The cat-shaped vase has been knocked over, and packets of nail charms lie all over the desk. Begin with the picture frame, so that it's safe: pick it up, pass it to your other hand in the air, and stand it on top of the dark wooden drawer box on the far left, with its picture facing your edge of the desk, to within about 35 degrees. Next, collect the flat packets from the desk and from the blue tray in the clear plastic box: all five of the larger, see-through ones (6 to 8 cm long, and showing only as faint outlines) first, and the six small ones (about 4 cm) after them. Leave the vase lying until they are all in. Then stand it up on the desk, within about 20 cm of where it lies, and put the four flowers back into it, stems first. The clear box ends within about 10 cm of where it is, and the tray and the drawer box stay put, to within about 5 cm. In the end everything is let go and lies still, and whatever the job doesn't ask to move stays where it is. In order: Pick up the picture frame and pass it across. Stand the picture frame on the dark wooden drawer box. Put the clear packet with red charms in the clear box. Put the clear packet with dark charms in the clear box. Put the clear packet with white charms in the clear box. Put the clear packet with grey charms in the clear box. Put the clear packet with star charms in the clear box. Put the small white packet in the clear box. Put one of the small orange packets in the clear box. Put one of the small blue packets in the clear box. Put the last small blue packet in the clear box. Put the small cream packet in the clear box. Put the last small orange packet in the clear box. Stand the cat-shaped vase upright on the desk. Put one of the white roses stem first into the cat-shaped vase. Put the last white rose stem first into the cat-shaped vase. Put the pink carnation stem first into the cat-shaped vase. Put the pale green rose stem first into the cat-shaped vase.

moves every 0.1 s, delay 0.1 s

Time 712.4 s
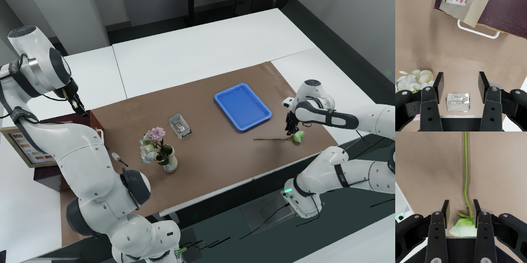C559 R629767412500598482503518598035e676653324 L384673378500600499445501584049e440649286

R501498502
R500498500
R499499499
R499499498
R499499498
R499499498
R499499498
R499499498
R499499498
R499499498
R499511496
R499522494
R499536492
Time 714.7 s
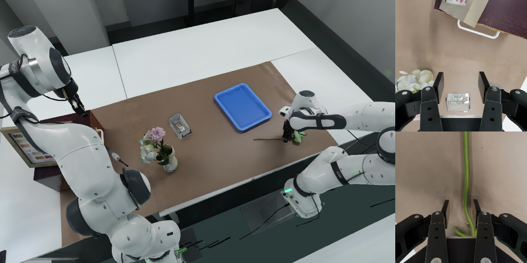C559 R630784409500598481503519598035e668649333 L384673378500600499445501584049e440649286

R497506500
R497505500501499500466
R498504499500500500466
R499503500500500499468
R500501500500501499485
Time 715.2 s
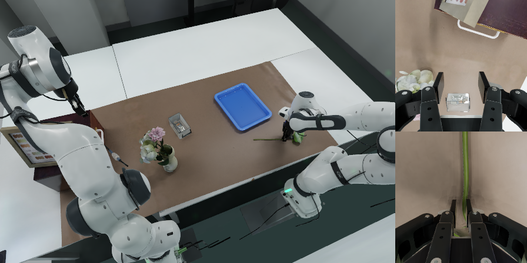C559 R629785409500598482502518598010e668649334 L384673378500600499445501584049e440649286

hold
hold
hold
hold
hold
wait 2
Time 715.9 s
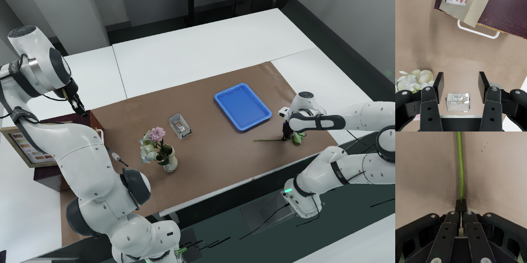C559 R629785409500598482502518598004e668649334 L384673378500600499445501584049e440649286

R500489501
R500478501
R499462502
R499447504
R498443504
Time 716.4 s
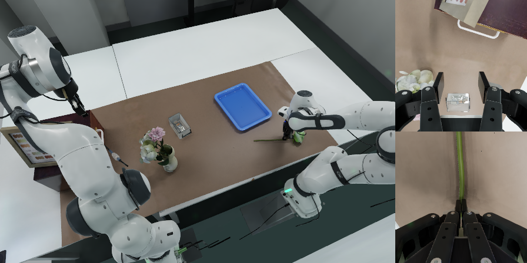C559 R629783409503598481503519598004e668649334 L384673378500600499445501584049e440649286

R497444502502501505497
R497458498501501506497e528518466
R497471495501501506497
R497482493500501505497
R497487493500500505497
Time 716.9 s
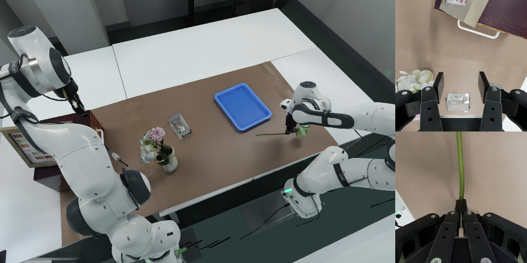C559 R630770412504598482503517598004e673652327 L384673378500600499445501584049e440649286

R497489493500500504497
R497489494500500504497
R497489495500500504497
R496491496500500504497
R497493497500500504497
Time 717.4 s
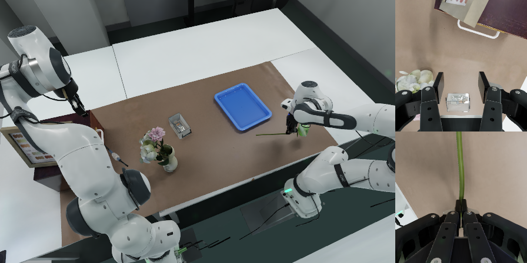C559 R630768411504598482503518598004e675653325 L384673378500600499445501584049e440649286

R497497498500500503497
R498500498
R499503498
R499504498
R500504499
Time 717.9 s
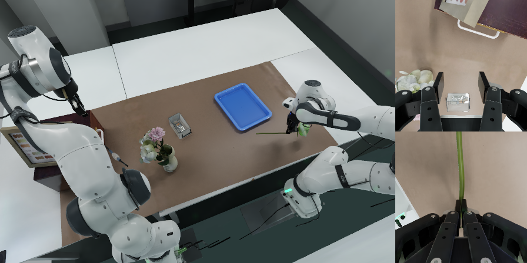C559 R629766410501598483503517598004e677654322 L384673378500600499445501584049e440649286

R500503500
R501502502
R501502502
R500502502
R500502502
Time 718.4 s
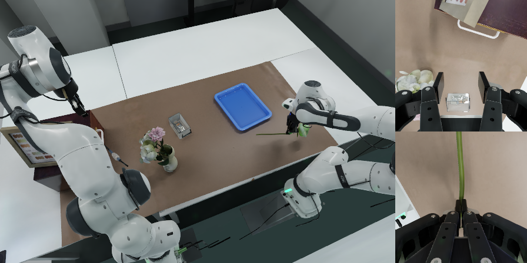C559 R629766409500598482502518598004e677654322 L384673378500600499445501584049e440649286

R500502502
R491492500499505497497
R482483497498510494497
R468467494497518489497
R458453491495524484497
R449442491494528481497
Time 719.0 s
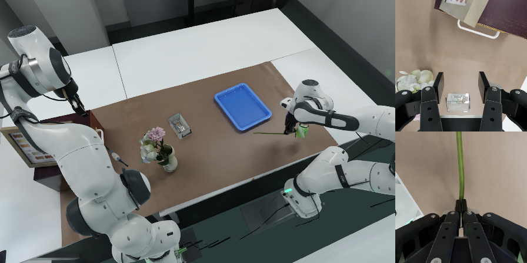C559 R623762407501598480513519597004e675653322 L384673378500600499445501584049e440649286

R444438491493530480497
R442438492492531479497
R441440493491531479497
R439441493489532479497
R436443493488533479497
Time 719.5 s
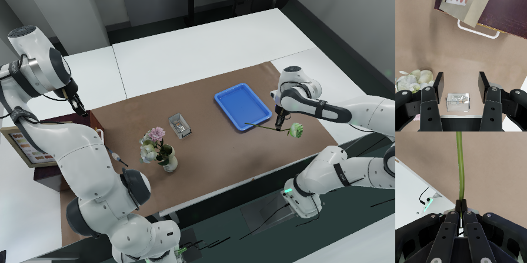C559 R605743401509596472547520586004e668650326 L384673378500600499445501584049e440649286

R434444493486533480497
R432445493485534480497
R431446492483534481497
R430447492482534482497
R429448491481534483497
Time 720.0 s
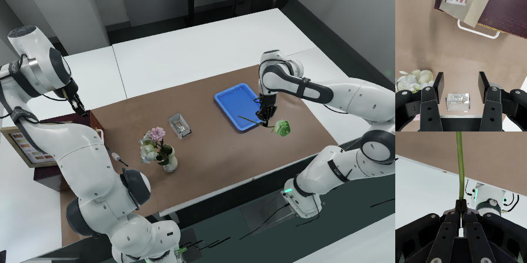C559 R579721394509586449584521550004e649645339 L384673378500600499445501584049e440649286

R428450490481535484497
R427452489480535486497
R428453487479535487497
R428456486478535490497
R429458485477535492497
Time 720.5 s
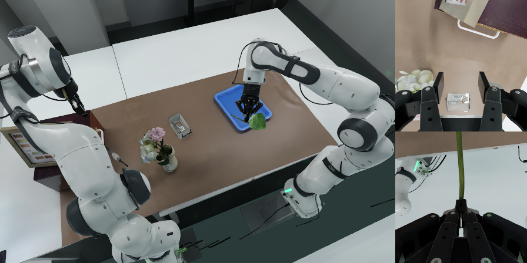C559 R551704389488569428598518501004e637645350 L384673378500600499445501584049e440649286

R427462484477536495497
R426465483477537497497
R424470478477537499497
R425474472477537501497
R427477466477538504497
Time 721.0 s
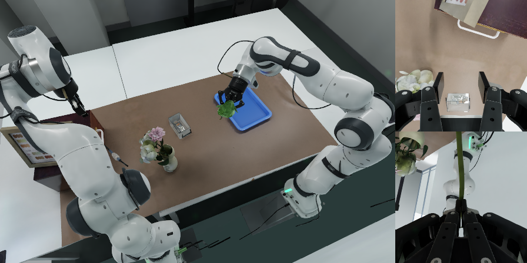C559 R521690387450545426586513450004e635645350 L384673378500600499445501584049e440649286

R431478463478539507497
R435480462479538509497
R438483461480537510497
R443485463482534511497e511500473
R445487465485532512497e498500482
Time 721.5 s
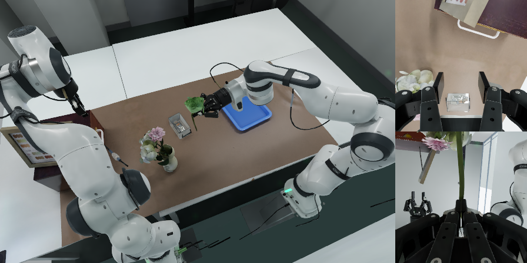C559 R489682380412518455546504411004e640644341 L384673378500600499445501584049e440649286

R454489470489525511497
R461489474491519509497
R473489482494510506497
R479488489496504504497
R483487492498500503497
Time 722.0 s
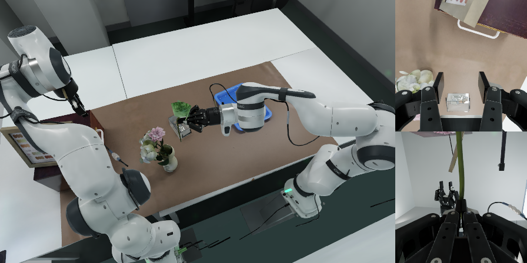C559 R477682373401504485515496401004e639644337 L384673378500600499445501584049e440649286

R485486491499498503497
R486486490499497503497
R487486489499497503497
R488488489499497502497
R491493491
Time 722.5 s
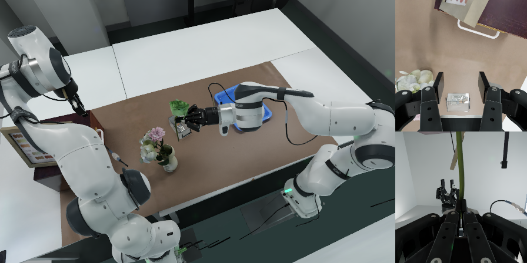C559 R475680373401502486514495401004e637644337 L384673378500600499445501584049e440649286

R495497495
hold
hold
R503500501
R503499499
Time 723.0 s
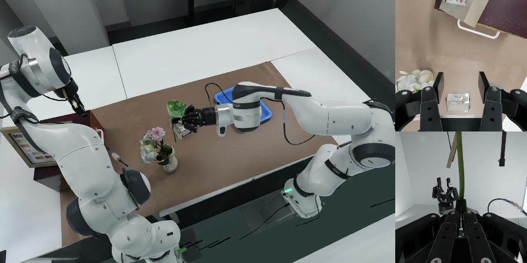C559 R472679372401501484516495401004e636644338 L384673378500600499445501584049e440649286

R502499498
R502499498
R502499498
R502499498
R503499499
R503499499
R491504497
R480508496499500500497
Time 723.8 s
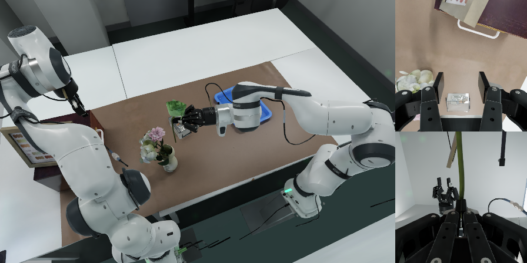C559 R472679371401501484516494401003e635645339 L384673378500600499445501584049e440649286

R467514494
R456520495498501500497
R457530498
R463537502
R474542505
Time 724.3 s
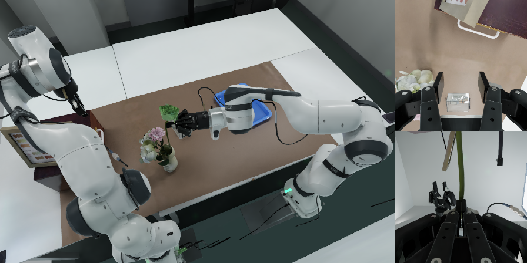C559 R465683368402501482518491402003e629645342 L384673378500600499445501584049e440649286

R483542506
R489539504
R493539503
R496540503
R499542503
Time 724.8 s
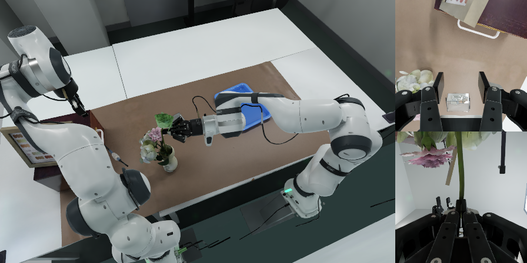C559 R459698368401502483517491402003e621647346 L384673378500600499445501584049e440649286

R501543504
R501544504
R501544504
R501544503
R501542503501502502498
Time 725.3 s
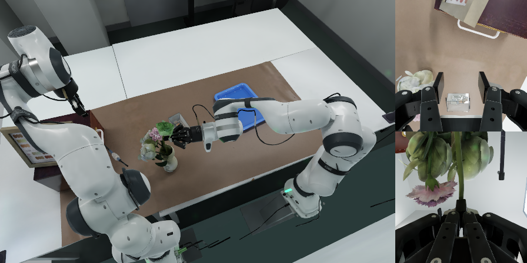C559 R459711368402502483517491402002e616649349 L384673378500600499445501584049e440649286

R501540504502502502500
R501539504502502502500
R501538505503502502500
R500500500500500500500
R500500500
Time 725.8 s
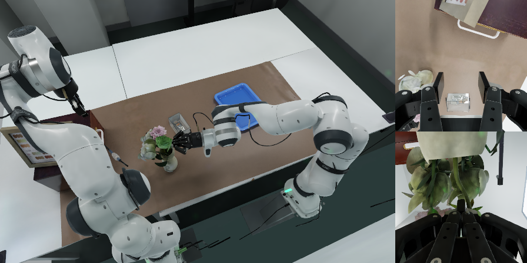C559 R459724367402501482518490402001e611651352 L384673378500600499445501584049e440649286

R500494500
R501497500
R502499500
R502499500
R502506500
R502512500
R502519500
R502525500
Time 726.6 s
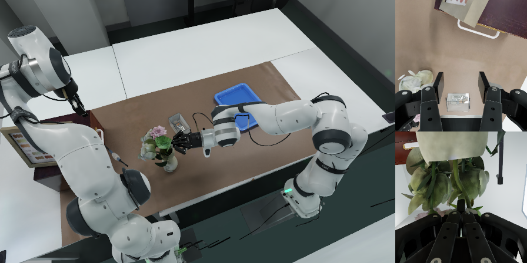C559 R459724367402500482518490402001e610652352 L384673378500600499445501584049e440649286

R501523500
R500518500
R509512503
R519508504
R528505506
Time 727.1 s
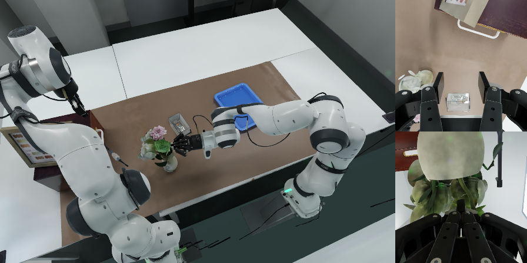C559 R460728366402502481519488402001e609652353 L384673378500600499445501584049e440649286

R535501507
R543495506503501501519
R550491505503500501519
R560486505503500501540
R568484505503499500534
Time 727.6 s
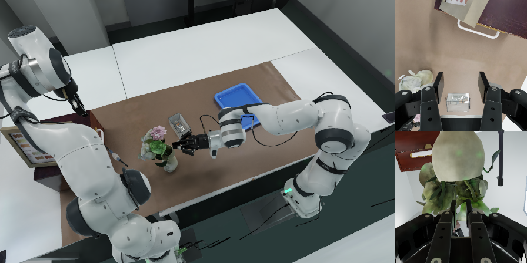C559 R469731370402500483517488402018e615650352 L384673378500600499445501584049e440649286

R578478505502499500540
R585473505501499500540
R579473503500499500540
R571475501500499500528
R550482497500498500515
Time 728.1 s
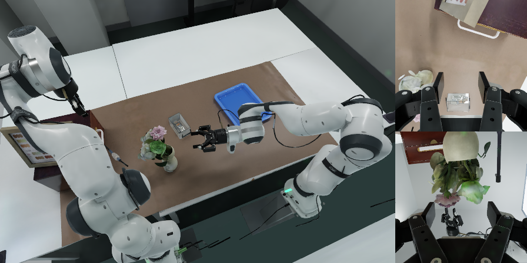C559 R491725374401500483517490402080e631645344 L384673378500600499445501584049e440649286

R532489496
R518495495
R510498497
R508499498
R508499498
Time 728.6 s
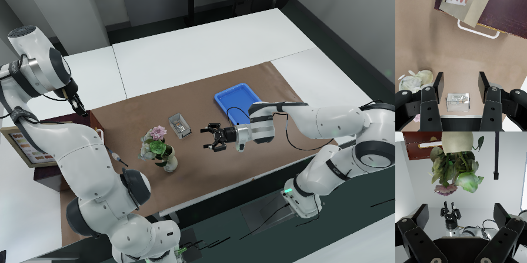C559 R500721374401500483517491402088e640644338 L384673378500600499445501584049e440649286

R507498499
R506497500
R505496500
R503497499
R502498499
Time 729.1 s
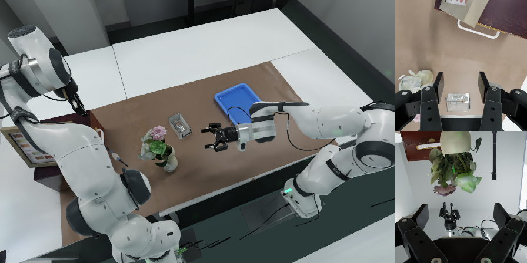C559 R501721374402500481518490402088e641644337 L384673378500600499445501584049e440649286

hold
hold
hold
hold
hold
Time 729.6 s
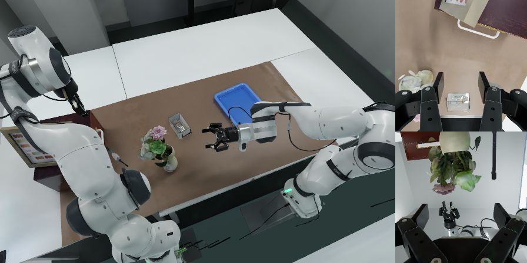C559 R502721374402500481518490402088e642644337 L384673378500600499445501584049e440649286

hold
hold
hold
hold
hold
